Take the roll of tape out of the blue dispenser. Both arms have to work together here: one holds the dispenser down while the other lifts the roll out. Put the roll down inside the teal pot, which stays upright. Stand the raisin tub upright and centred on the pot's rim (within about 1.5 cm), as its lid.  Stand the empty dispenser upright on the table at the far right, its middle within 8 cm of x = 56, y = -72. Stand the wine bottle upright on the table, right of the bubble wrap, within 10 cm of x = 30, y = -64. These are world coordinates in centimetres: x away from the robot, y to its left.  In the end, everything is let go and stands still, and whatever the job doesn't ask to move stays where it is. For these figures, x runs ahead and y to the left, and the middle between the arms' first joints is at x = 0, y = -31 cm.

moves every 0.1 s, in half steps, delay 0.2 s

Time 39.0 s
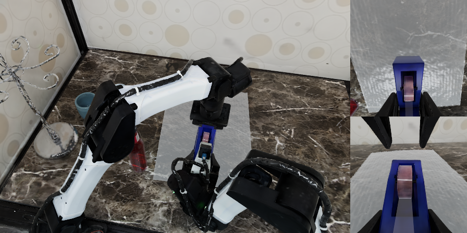C553 R523680349521524595597503478059 L527662363505598520597499476039

R511518494494498491490 L496508489493498506500
R511518494494498491490 L494506491495496505500
R511516494494498491490 L492506491495496505500
R509518494492498491490 L492506491495496505500
R509518494492498491490 L492506491495498505500
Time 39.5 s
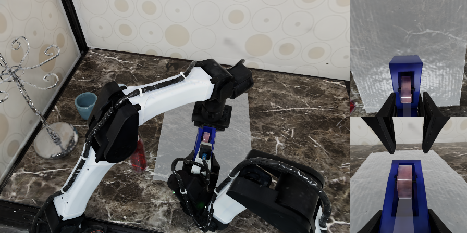C553 R524680349521524595597503478059 L528664362505598518597499476039

R509518494492498491490 L494506493497498505500
R509518494492498491490 L497504495
R509518494492498491490
R509518494492498491490
R509518494492498491490
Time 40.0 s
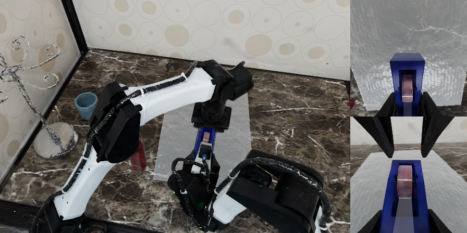C553 R524680349521524595597503478059 L528664361503599516597501477039

R509516494492498491490
R509518494492498491490
R509518494492498491490
R509518494492498491490
R509516494492498491490 L496512499
R509518494492498491490 L493524495
R509518494492498491490 L491536494
R509516494492498491490 L495534497
R509516494492498491490 L502512502503500495500
R509516494492498491490 L507496505505500493500
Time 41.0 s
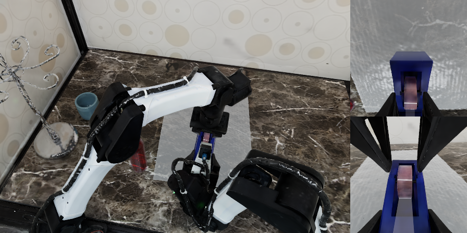C553 R524680349521524595597503478059 L526670360500599514597503477039

R509518494492498491490 L505492503505500495500
R509516494492498491490 L500492500
R509516494492498491490 L500492500504500497462
R509516494492498491490 L498492498504500497462
R509518494492498491490 L500492498501500496484
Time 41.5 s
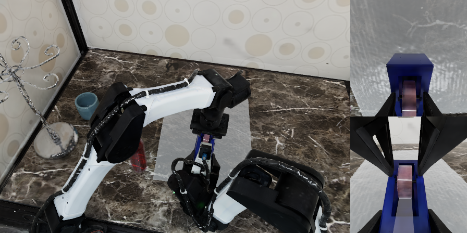C553 R524680349521524595597503477059 L527671360501599515597502477039

R509516494493498493490 L496492499502500498485
R507516494493498493490 L496494501500500500485
R507516494493498493490 L498494498500500500485
R507516494493498493490 L498466500
R509516494493498493490 L498438500
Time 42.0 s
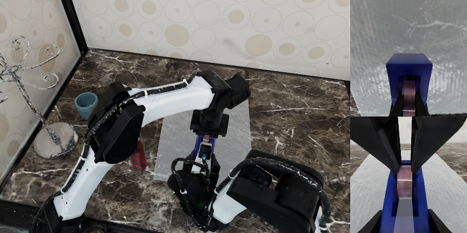C553 R524680349521524595597502477059 L527671360503599516597501477017

R507516494493498493490 L500410502
R507516494493498493490 L500400498502500498490
R507516494493498493490 L482410502504498497490
R507518494493498493490 L462426506506496499490
R507516494493498493490 L440440518514494499490
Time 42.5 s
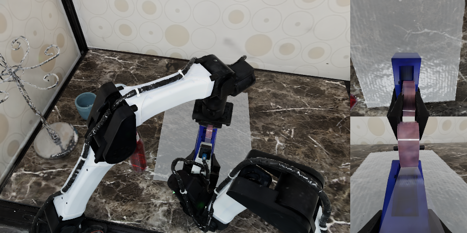C553 R524680349522524595597502477059 L529658361506598519597498477017

R507516494493498493490 L427444535524490495490
R507516494493498493490 L418464549527488494490
R507516494493498493490 L427478562531488494490
R502488498500498492490 L434490568533490493490
R498460500510498488490 L437496570534492495490
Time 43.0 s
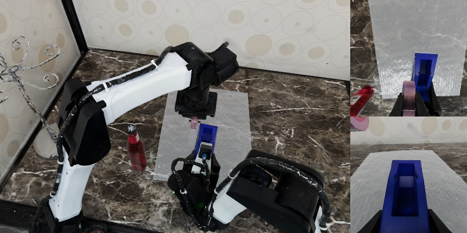C553 R524680349522524595597502477059 L515649363505597525599499483017

R493432504516498489490 L439494570536494495490
R489406506522498489490 L439486570536494495490
R480378510526498497490 L437482570536494495490
R474354513532500506490 L437480570536494495490
R470360514532500516490 L462482555528498496490
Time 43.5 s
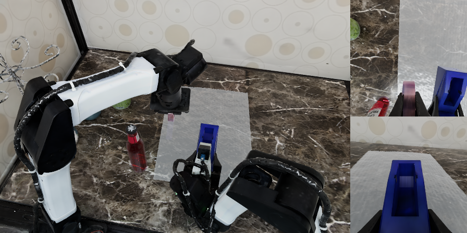C553 R526679348523521595597491479059 L498651371503592539600501491017

R467338517535500530490 L462480553528498496490
R466346515535500540490 L482482542522502498490
R466356515533500542490 L488486533516502499490
R468348513533500544490 L473482540520500498490
R486344519530500539490 L453486548524496499490
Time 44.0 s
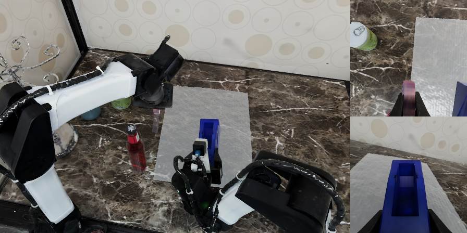C553 R526672349524517595596480479059 L488650377503587550600500495017

R484350520530498539490 L453488542522496500490
R499344525528498539490 L451482551526494499490
R516368529526494536490 L452484557533494500490
R536384536523492532490 L437492564535492501490
R543396542525490534490 L429492571541488502490
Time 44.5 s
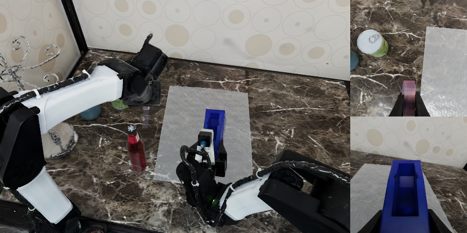C553 R530663351527516595595482476059 L479650381501583556600500499017

R540400547527486533490 L434490579546488503490
R528396549531482534490 L436486578551486502490
R521386553537480540490 L436482578556486503490
R520374557543478540490 L429474571560486504490
R491366549547478542490 L453462560549490502490
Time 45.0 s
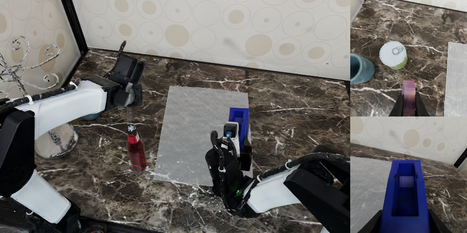C553 R549667356533523591593475473059 L463656388492572568600503509017

R465360540551478541490 L479450549539496500490
R444354534553480538490 L502444542530500498490
R437350531555480538490 L504454532522500498490
R441350530555482538490 L503466524516500499490
R445350529555484538490 L502472522515500501490
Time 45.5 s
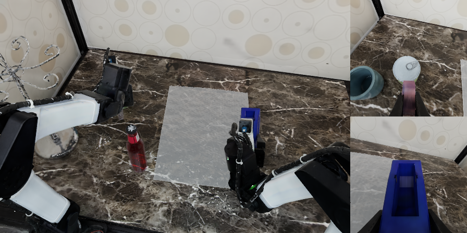C553 R558669359532528590594476474059 L456656394488560579599502514017

R451354530555486538490 L502476518512500500490
R490372541550492535490 L472486522521494502490
R530396547543496530490 L442494516527492505490
R563424549533498524490 L416504509532488506490
R583442547528500519490 L413502501534490507490
